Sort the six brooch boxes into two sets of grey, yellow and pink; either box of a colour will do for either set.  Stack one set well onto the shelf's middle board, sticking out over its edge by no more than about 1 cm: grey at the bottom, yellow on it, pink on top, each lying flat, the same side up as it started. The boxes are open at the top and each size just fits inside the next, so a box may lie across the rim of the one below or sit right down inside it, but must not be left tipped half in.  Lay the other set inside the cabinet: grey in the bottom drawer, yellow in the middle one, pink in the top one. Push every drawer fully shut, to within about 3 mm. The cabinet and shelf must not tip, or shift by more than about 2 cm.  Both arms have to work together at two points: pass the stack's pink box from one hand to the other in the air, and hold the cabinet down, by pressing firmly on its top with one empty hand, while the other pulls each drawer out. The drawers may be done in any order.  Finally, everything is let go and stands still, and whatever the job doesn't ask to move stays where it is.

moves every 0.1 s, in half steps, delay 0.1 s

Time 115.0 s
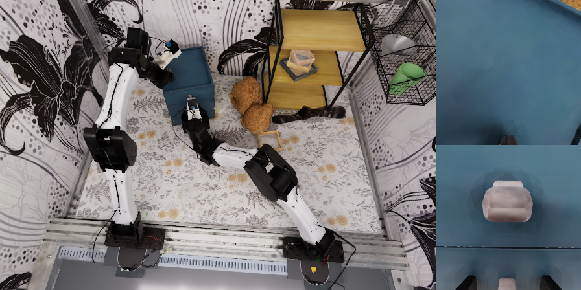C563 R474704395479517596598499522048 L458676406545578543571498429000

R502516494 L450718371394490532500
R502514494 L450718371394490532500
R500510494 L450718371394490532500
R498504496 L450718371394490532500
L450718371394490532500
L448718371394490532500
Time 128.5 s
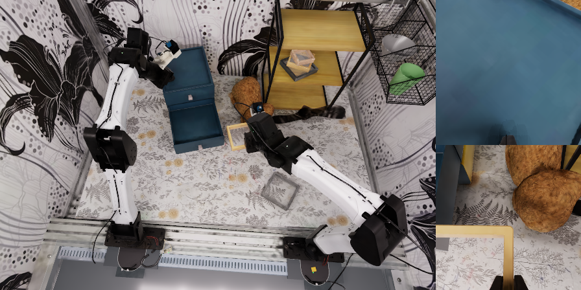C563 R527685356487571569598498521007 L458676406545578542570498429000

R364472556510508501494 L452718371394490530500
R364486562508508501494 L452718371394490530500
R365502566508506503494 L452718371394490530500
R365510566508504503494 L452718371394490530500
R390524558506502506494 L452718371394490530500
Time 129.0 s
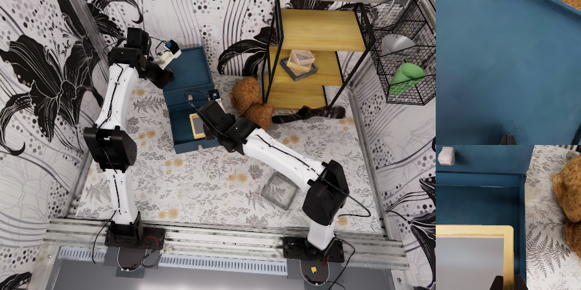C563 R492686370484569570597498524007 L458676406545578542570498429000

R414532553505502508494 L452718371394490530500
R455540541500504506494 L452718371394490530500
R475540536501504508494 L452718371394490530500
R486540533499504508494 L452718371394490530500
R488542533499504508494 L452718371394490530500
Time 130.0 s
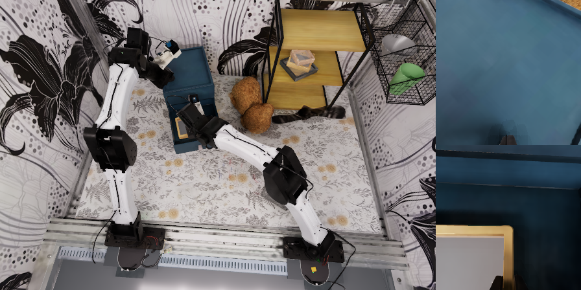C563 R481708379485573566597497525007 L458676406545578542570498429000

R497502516 L452718371394490530500
R499498512 L452718371394490530500
R499496510 L452718371394490530500
R499496510 L452718371394490530500
R499496510 L452718371394490530500
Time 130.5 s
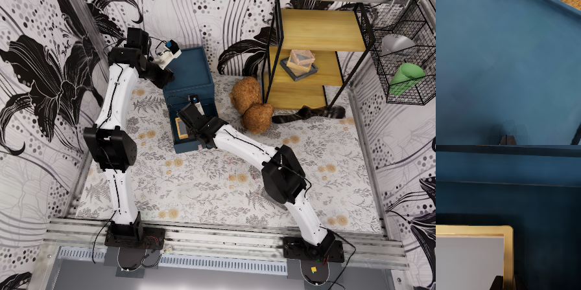C563 R481709380485573566597498524007 L458676406545578542570498429000

R501496508 L452718371394490530500
R500496504 L452718371394490530500
L452718371394490530500
L452718371394490530500
L452718371394490530500
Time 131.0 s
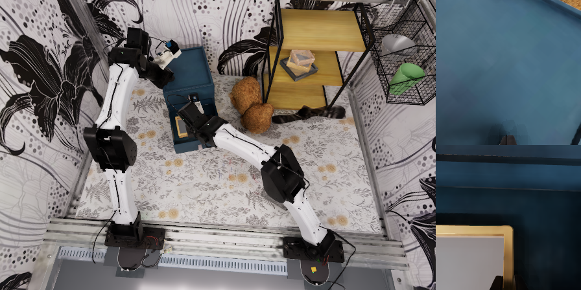C563 R481709381485573567597499523007 L458676406545578542570498429000

L452718371394490530500
L452718371394490530500
R500498500502500500516 L452718371394490530500
R500498500502500500516 L452718371394490530500
R500498500502500500513 L452718371394490530500
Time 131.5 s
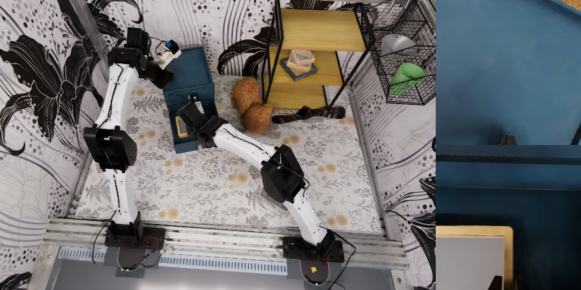C563 R481709381485573566597499523015 L458676406545578542570498429000

L452718371394490530500
L452718371394490530500
L452718371394490530500
R512478493502502496500 L452718371394490530500
R519458485501504492500 L452718371394490530500
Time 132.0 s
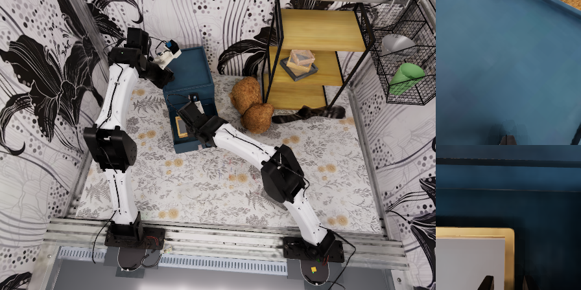C563 R481709382485573567597499523021 L458676406545578542570498429000

R520422476508504495505 L452718371394490530500
R516382471514504501505 L452718371394490530500
R509340461525504514500 L452718371394490530500
R504316450536504521500 L452718371394490530500
R518348422540506525500 L452718371394490530500
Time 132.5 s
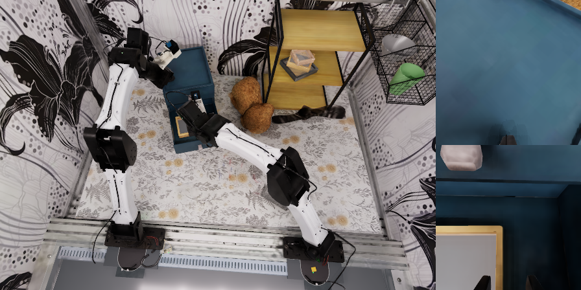C563 R483698378488569571598496521026 L458676406545578542570498429000

R529388406544506525500 L452718371394490530500
R544440388546506523494 L452718371394490530500
R546462386552506522494 L452718371394490530500
R535480409554504524493 L452718371394490530500
R525484432556502524500 L452718371394490530500
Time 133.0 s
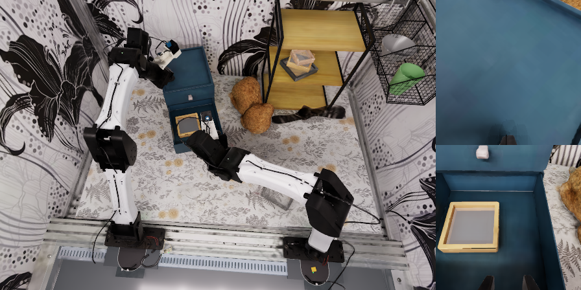C563 R491689355483551585598498521020 L458676406545578542570498429000

R512490469554502524495 L452718371394490530500
R505496488554502524500 L452718371394490530500
R492500505548498523500 L452718371394490530500
R483516511541494517500 L452718371394490530500
R480528526527492506500 L452718371394490530500
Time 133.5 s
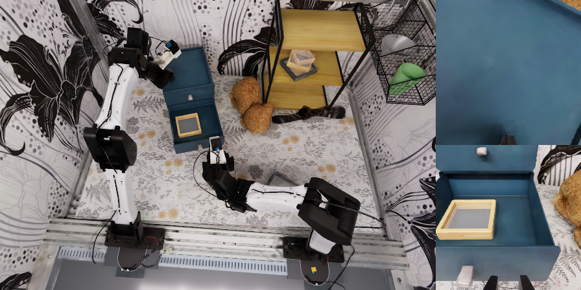C563 R495699349479523595598500521015 L458676406545578542570498429000

R481528540516492501500 L452718371394490530500
R478514554506492498500 L452718371394490530500
R477510566500492496500 L452718371394490530500
R464498579500490496500 L452718371394490530500
R460502587498488496500 L452718371394490530500
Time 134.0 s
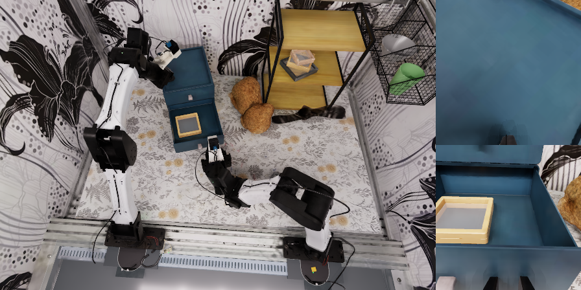C563 R493704360480519596598498521015 L458676406545578542570498429000

R461508597498490494500 L452718371394490530500
R463512601496490494500 L452718371394490530500
R463512599495490492500 L452718371394490530500
R465514599495490492500 L452718371394490530500
R468512589496490494500 L452718371394490530500
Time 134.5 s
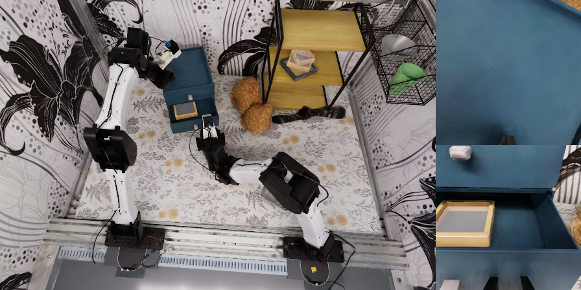C563 R488704381480519596598498521015 L458676406545578542570498429000

R470512578496492494500 L452718371394490530500
R474512560496492494500 L452718371394490530500
R477510548498492494500 L452718371394490530500
R483506541500494496500 L452718371394490530500
R485500541502496500500 L452718371394490530500
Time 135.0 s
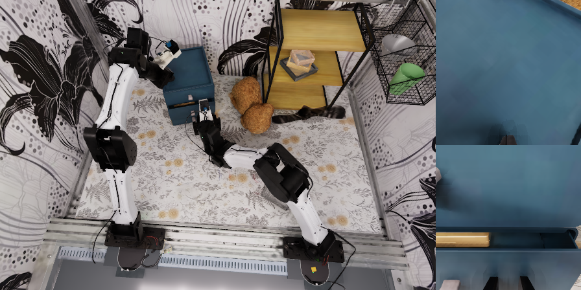C563 R485704395481519596598499520015 L458676406545578542570498429000

R488502529 L452718371394490530500
R489502517 L452718371394490530500
R490502505498494498500 L452718371394490530500
R490504503498494496500 L452718371394490530500
R490504503498494496500 L452718371394490530500
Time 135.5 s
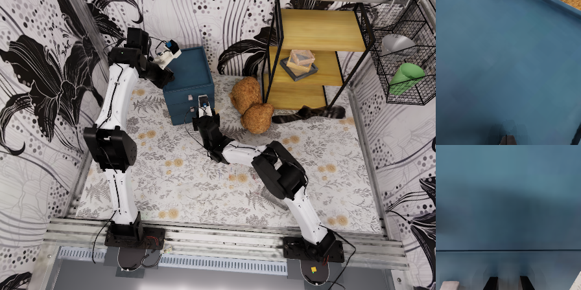C563 R484704398481518596598499520015 L458676406545578542570498429000

R490504503500494498500 L452718371394490530500
R492502503 L452718371394490530500
R492502503 L452718371394490530500
R504504474498498502512 L452718371394490530500
R516508443498502504512 L452718371394490530500
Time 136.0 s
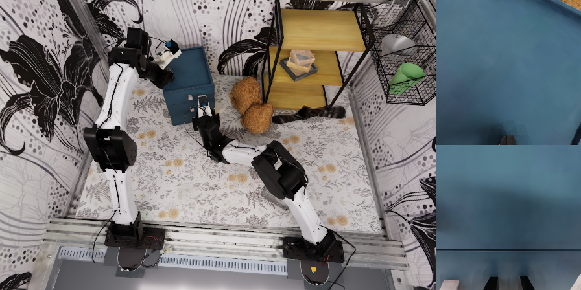C563 R484704398480519596598499520017 L458676406545578542570498429000

R508558417482504499521 L452718371394490530500
R493584406469504494515 L452718371394490530500
R459580431468500496514 L452718371394490530500
R448592454466498495507 L452718371394490530500
R458570505476500496505 L452718371394490530500
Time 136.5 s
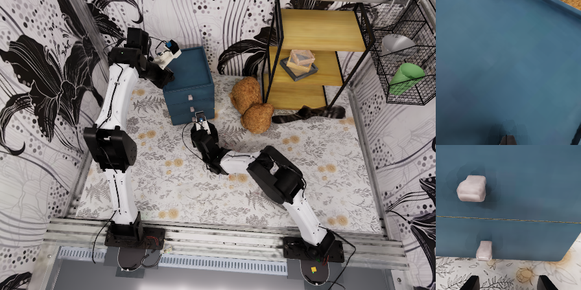C563 R481720386479534592597497524045 L458676406545578542570498429000

R471552536485500493500 L452718371394490530500
R483524543494504498500 L452718371394490530500
R490498549500508504500 L452718371394490530500
R496492530502506504500 L452718371394490530500
R499498510 L452718371394490530500
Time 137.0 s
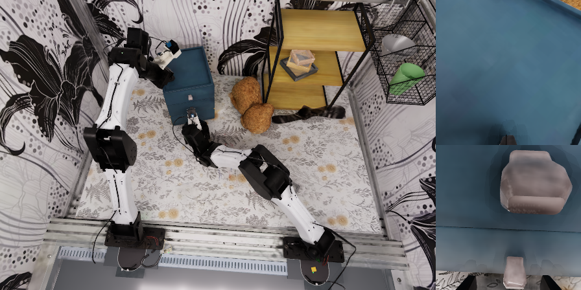C563 R473725393479538590597498524047 L458676406545578542570498429000

R506510496 L452718371394490530500
R506512494 L452718371394490530500
R506512494 L452718371394490530500
R506512494 L452718371394490530500
R506512496 L452718371394490530500
R506512496 L452718371394490530500
R506510496 L452718371394490530500
R506508496 L452718371394490530500
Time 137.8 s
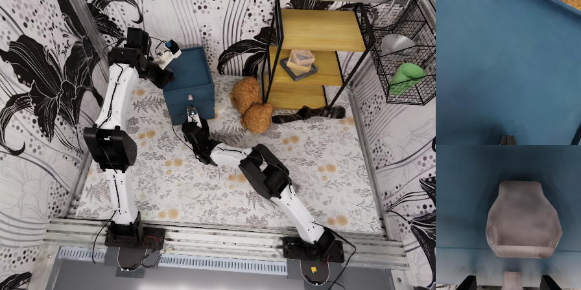C563 R474725394479538590597499523047 L458676406545578542570498429000

R504504498 L452718371394490530500
L452718371394490530500
L452718371394490530500
L452718371394490530500
L452718371394490530500
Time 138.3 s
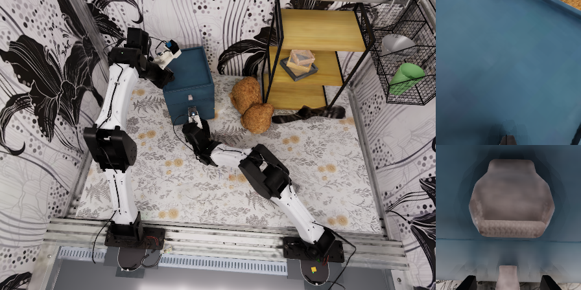C563 R474726394480539590598498522047 L458676406545578542570498429000

R498498500500500500460 L452718371394490530500
R498498500500500500460 L452718371394490530500
R498498498500500500472 L452718371394490530500
R498498500500500500486 L452718371394490532500
R498498500500500500486 L452718371394490532500
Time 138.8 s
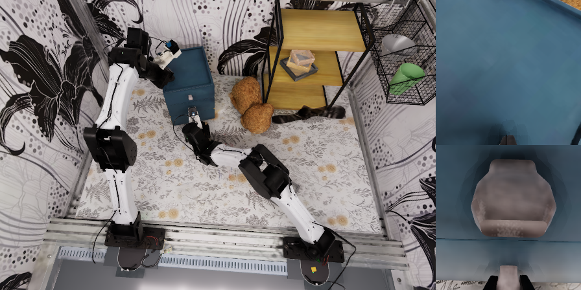C563 R474726394480539590598498522015 L458676406545578542570498429000

R498498500500500500486 L450718371394490532500
R506490475504504504490 L449718373394490532500
R514480449507508510490 L451718373394490532500
R522482418507508510490 L450718371394490532500
R527484402503506508490 L450718371394490532500
R529484400502506506490 L449718373394490532500
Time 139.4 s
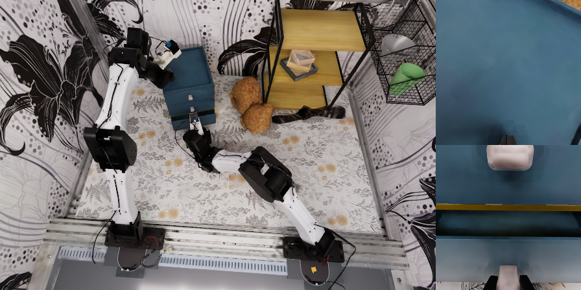C563 R477725384481537591598499521015 L458676406545578542570498429000

R529486400500506506490 L451718373394490532500
R529488402500506506490 L451718373394490532500
R531488399500506504490 L450718371394490532500
R529490406500506504490 L449718373394490532500
R528492414498504502490 L449718373394490532500
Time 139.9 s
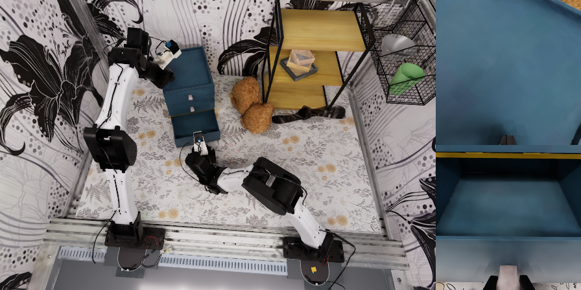C563 R481726365481537591598499521015 L458676406545578542570498429000

R521496428498502500490 L451718373394490532500
R516498439496498496490 L451718373394490530500
R511498459 L451718373394490530500
R508498475 L451718373394488530500
R505496488 L453718373394490530500
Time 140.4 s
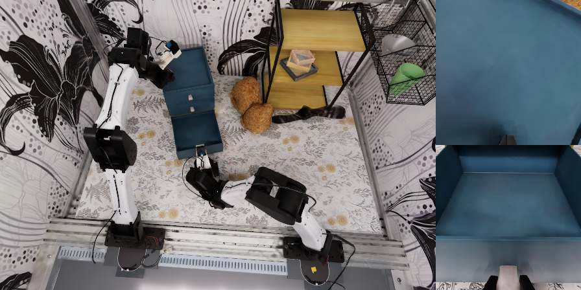C563 R483726354481537591598499521015 L458676406545578542570498429000

R505496490 L453718373394490530500
R505496490 L453718373394490530500
R505496490 L453718373394490530500
R504498496 L453718373394490530500
R502496500 L453718373394490530500
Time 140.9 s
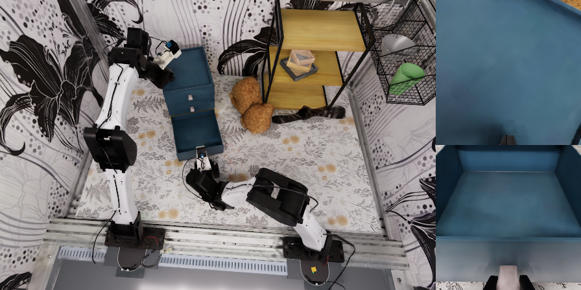C563 R483726352481538590598499521015 L458676406545578542570498429000

R502496502 L453718373394490530500
R502496504 L453718373394490530500
R502496504 L453718373394490530500
R500496504 L453718373394490530500
R498496502 L453718373394490530500
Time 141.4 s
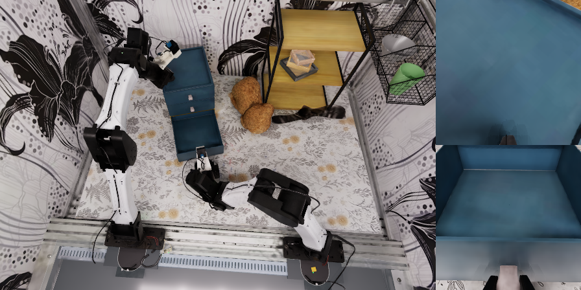C563 R483726351480539590598499522015 L458676406545578542570498429000

R498496502 L452718371394490530500
L453718373394490530500
L453718373394488530500
R498496502 L453718373394490530500
R498496502 L453718373394490530500
R498496502 L453718373394488530500
L453718373394490530500
L453718373394490530500
R498496500 L451718373394488530500
L453718373394490530500
L452718371394490530500
L452718371394490530500
R504500500502502500519 L453718373394490530500
R508502497502504500519 L453718373394490530500
R522500474496510500517 L453718373394490530500
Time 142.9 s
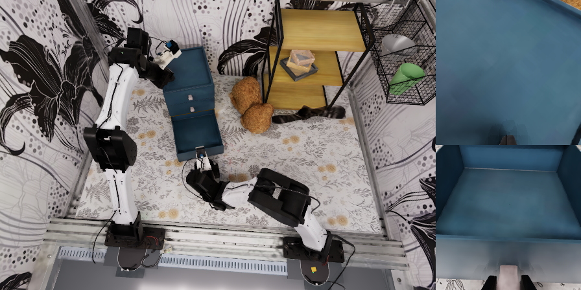C563 R484726351480540590597493524032 L458676406545578542570498429000

R535494451492516507500 L453718373394490530500
R577484424481532513500 L453718373394490530500
R609480404471544520500 L453718373394490530500
R643482397460558523500 L453718373394490530500
R663490400451566522500 L452718371394490530500
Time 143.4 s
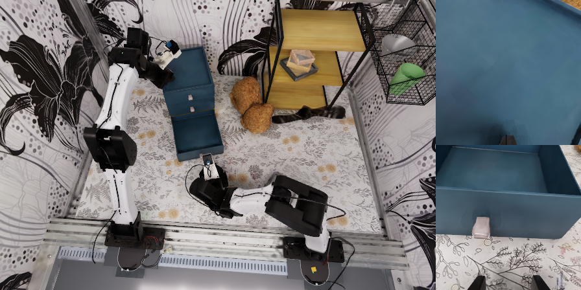C563 R494722339487549586598494519034 L458676406545578542570498429000

R681500396447570516500 L453718373394490530500
R690508390444570508500 L453718373394490530500
R690510384444570504496 L453718373394490530500
R684504384444568502500 L453718373394490530500
R678500385444568502500 L453718373394490530500
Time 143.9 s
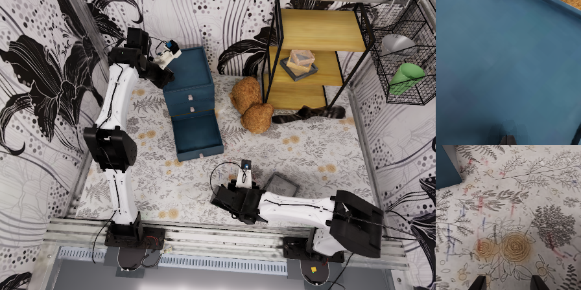C563 R526715319508575566599502485030 L458676406545578542570498429000

R676496385446568502500 L453718373394490530500
R670492391448566502500 L452718371394490530500
R663492396450562500500 L452718371394490530500
R629490426464554503500 L453718373394490530500
R597492453478546504500 L453718373394490530500
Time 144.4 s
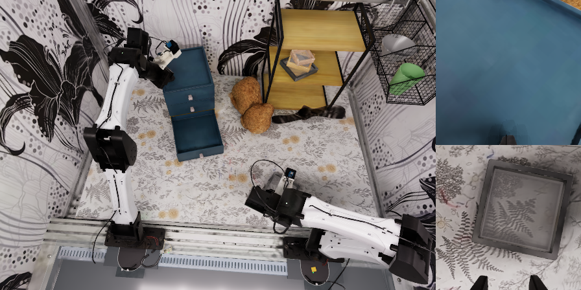C563 R554711303516591538591501458030 L458676406545578542570498429000

R558498474488534501500 L452718371394490530500
R533504482492524497500 L453718373394490530500
R517506487496518494500 L453718373394490530500
R513506491496518494500 L453718373394490530500
R514506493498518494500 L453718373394490530500
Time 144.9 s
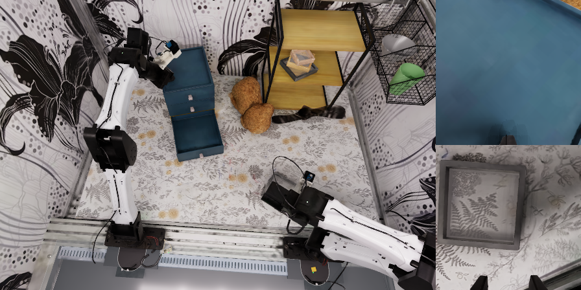C563 R560709300517593533587502451030 L458676406545578542570498429000

R514506493498518494500 L453718373394490530500
R512504495500516496500 L453718373394490530500
R508502497502514498500 L452718371394490530500
R504500500502512500500 L453718373394490530500
R502500500502508500500 L453718373394490530500
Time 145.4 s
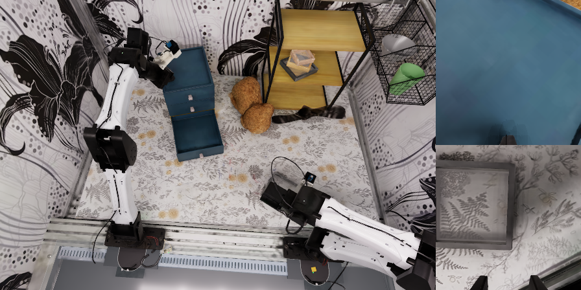C563 R561710299521593530584498446030 L458676406545578542570498429000

L453718373394490530500
L452718371394490530500
L453718373394490530500
L453718373394490530500
R503522536506490504500 L453718373394488530500
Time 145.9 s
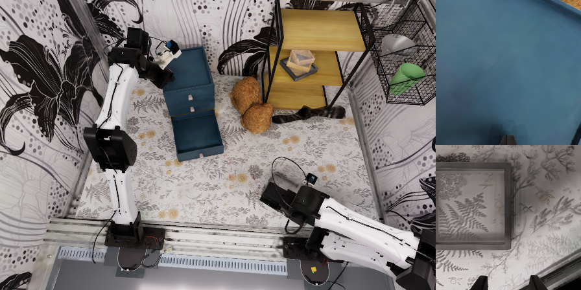C563 R561711299521593530583499444030 L458676406545578542570498429000

R505548568511482509500 L453718373394490530500
R515570569511488509500 L453718373394490530500
R510570557513490509500 L451718373394488530500
R502560530506492506500 L453718373394490530500
R503554510502496502500 L453718373394490530500
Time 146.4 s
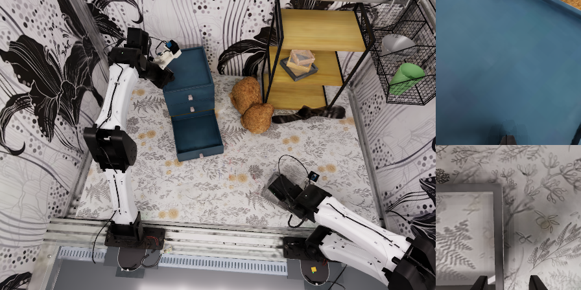C563 R568724305522593530583499444030 L458676406545578542570498429000

R498532506 L453718373394490530500
R495514508 L453718373394490530500
R493504511502498504500 L453718373394490530500
R493506509 L453718373394490530500
R494504506 L453718373394490530500
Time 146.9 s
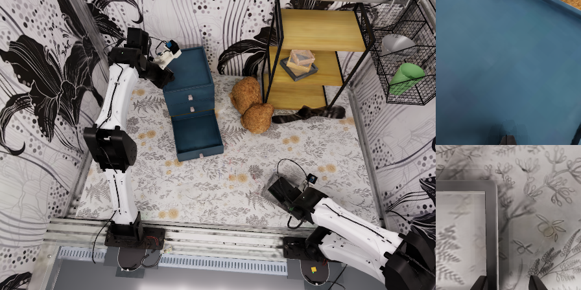C563 R568727305523593530583497444030 L458676406545578542570498429000

R492504507 L453718373394490530500
R494504504 L453718373394490530500
R496502502 L453718373394490530500
L453718373394490530500
L453718373394490530500
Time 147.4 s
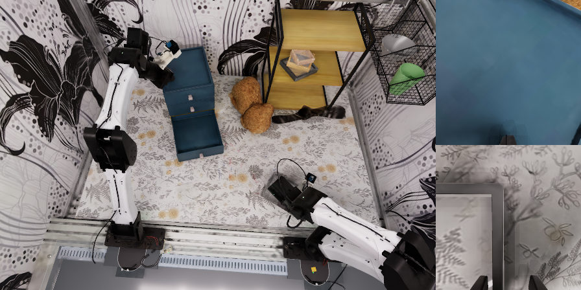C563 R568728306522592531583499444030 L458676406545578542570498429000

L453718373394490530500
L453718373394490530500
R498500498500500502470 L453718373394490530500
R500500498500500500470 L453718373394490530500
R500500498500500500489 L453718373394490530500
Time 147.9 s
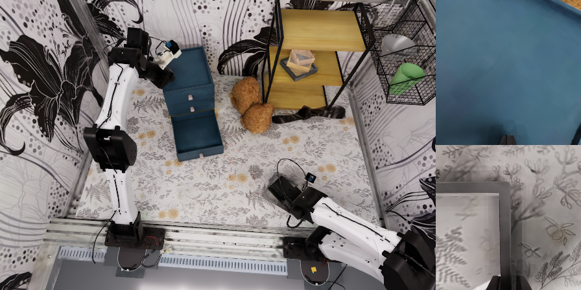C563 R568728306521593530583499445007 L458676406545578542570498429000

R500498500500500500493 L453718373394490530500
R500498500500500500493 L453718373394490530500
R500498500500500500493 L453718373394490530500
R513464485494498494493 L453718373394490530500
R524428472487496487493 L451718373394488530500
R488392507493488492493 L453718373394490530500
R447374548504478500493 L453718373394490530500
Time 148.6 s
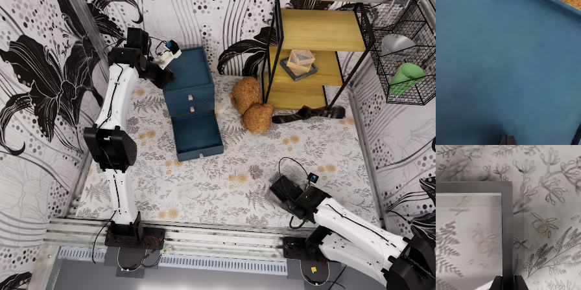C563 R569722304523593528584496445007 L458676406545578542570498429000

R400400588508466503493 L453718373394490530500
R368430608510456503493 L453718373394490530500
R358458613506452500493 L453718373394490530500
R354462615508452501493 L453718373394490530500
R352456617510452505493 L453718373394490530500
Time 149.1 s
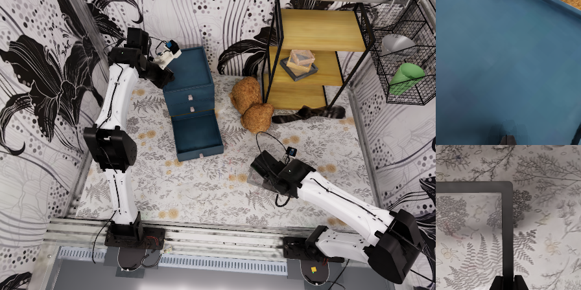C563 R549707321517593533593496464007 L458676406545578542570498429000

R350458617510452505493 L453718373394490530500
R350472615508450503493 L453718373394490530500
R352484613508450501493 L452718371394490530500
R356494607506450500493 L453718373394490530500
R357500605504450498493 L453718373394490530500
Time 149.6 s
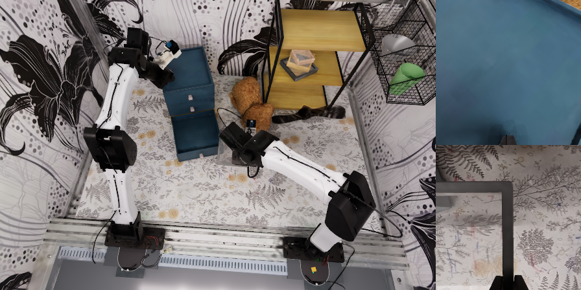C563 R523703343506592539600497491007 L458676406545578542570498429000

R357506603502450500493 L453718373394490530500
R357510603502450500493 L453718373394490530500
R371522596502458502493 L453718373394490530500
R382534591504466506493 L453718373394490530500
R421552564502480506493 L453718373394490530500
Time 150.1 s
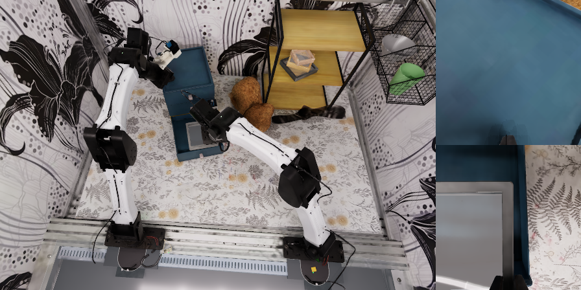C563 R493706367493591541598498520007 L458676406545578542570498429000

R449564546501492508493 L453718373394490530500
R474572530496498504493 L453718373394490530500
R478572530496500506493 L453718373394490530500
R484568529 L453718373394490530500
R486560527498500504493 L452718371394490530500
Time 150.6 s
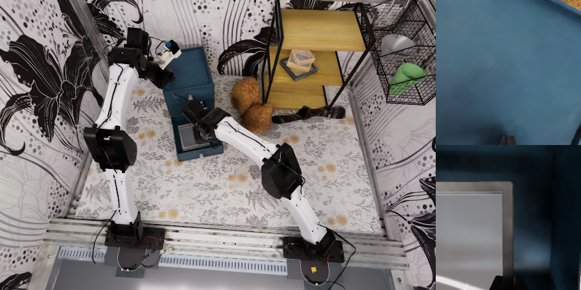C563 R489718370493593537597498523007 L458676406545578542570498429000

R488554521498500502493 L453718373394490530500
R489554519498500500493 L453718373394490530500
R487538517 L453718373394490530500
R485518519 L453718373394490530500
R487510517 L453718373394490530500
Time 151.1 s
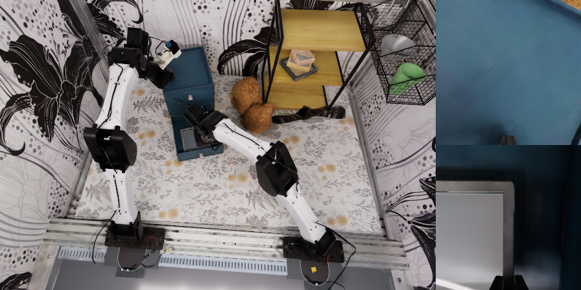C563 R490726371495594534597497523007 L458676406545578542570498429000

R487510517 L453718373394490530500
R487510517 L453718373394490530500
R487510517 L453718373394490530500
R489510515 L453718373394490530500
R495508508 L453718373394490530500
R498506502 L453718373394490530500
